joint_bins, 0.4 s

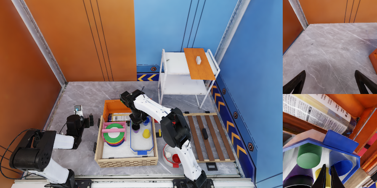R joints 42 126 111 -78 11 13, 329 -54 97, 9 -19 -98, 48 -85 21, 9. L joints -3 92 21 45 -11 0, 383 320 82, 90 16 -41, 13 -99 -9, 97. Camera -140 -52 891, 65 0 -76, -1 -100 -1

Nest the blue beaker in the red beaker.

128 117 126 128 128 128 0 128 128 128 128 128 128 254
